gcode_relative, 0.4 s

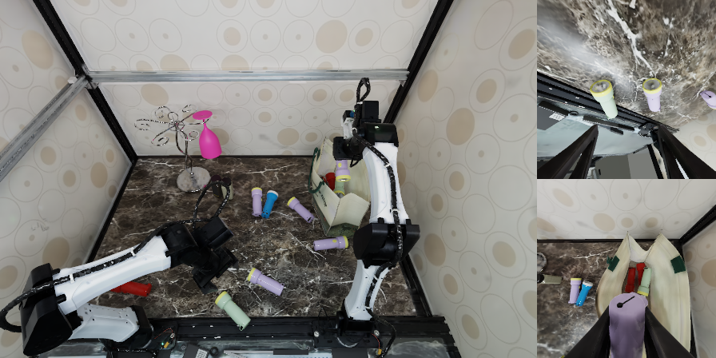R 472 -310 304, 59 8 -80, 4 -100 -7, 35. L 129 57 131, -5 -33 -94, 68 -71 21, 78. Camera -120 -59 878, 64 -2 -77, -1 -100 1

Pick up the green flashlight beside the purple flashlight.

T1 G91 G1 X2.5 Y-8.6 Z-2.2 A-1.7 B0.4 C-0.2 S19.9
T2 G91 G1 X-10.1 Y5.9 Z-7.0 A3.5 B1.8 C1.4 S77.5
